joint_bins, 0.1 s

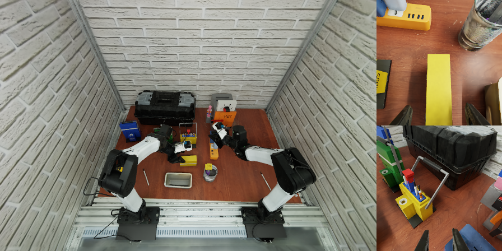R joints 20 97 45 29 -27 -14, 403 -78 141, 61 70 -36, 76 -65 3, 25. L joints -20 95 59 -37 37 61, 281 93 98, 1 -65 -76, -100 -5 3, 59. Camera -117 68 885, 62 0 -78, 0 -100 1

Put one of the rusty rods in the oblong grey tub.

131 134 138 118 127 126 67 128 128 128 128 128 128 169
